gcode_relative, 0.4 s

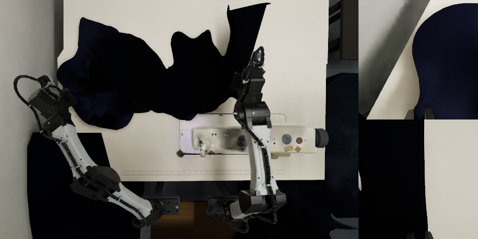R 562 -184 191, 64 -24 -73, -25 -96 10, 9. L 504 544 58, 52 29 -80, 46 -89 -2, 9. Camera 406 78 993, -2 -2 -100, -1 -100 2

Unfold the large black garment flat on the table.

T1 G91 G1 X9.5 Y-37.9 Z-27.7 A-0.4 B2.5 C-1.2 S0.0
T2 G91 G1 X3.9 Y-6.0 Z-5.6 A0.0 B0.4 C0.1 S0.0
